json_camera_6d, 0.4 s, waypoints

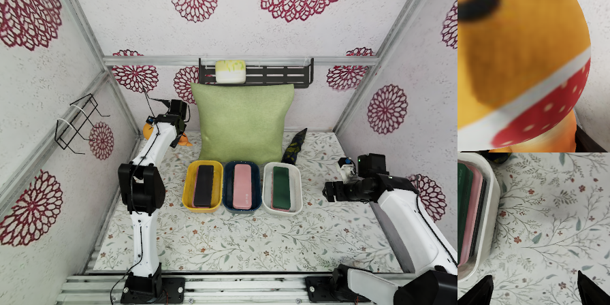R 401 149 711, -2 27 96, 100 -1 2, 85. L -257 -81 878, -35 7 93, 39 -90 21, 62. Camera 793, 0 -64 -77
{"right": {"position": [0.401, 0.149, 0.711], "rotation": [-0.015, -0.964, 0.266, 1.000, -0.010, 0.018], "gripper": 0.085}, "left": {"position": [-0.257, -0.081, 0.878], "rotation": [-0.851, -0.439, -0.289, 0.389, -0.896, 0.214], "gripper": 0.062}}

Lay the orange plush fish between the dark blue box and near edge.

{"right": {"position": [0.400, 0.149, 0.710], "rotation": [-0.016, -0.963, 0.268, 1.000, -0.014, 0.010], "gripper": 0.086}, "left": {"position": [-0.259, -0.094, 0.859], "rotation": [-0.855, -0.421, -0.302, 0.386, -0.906, 0.171], "gripper": 0.031}}
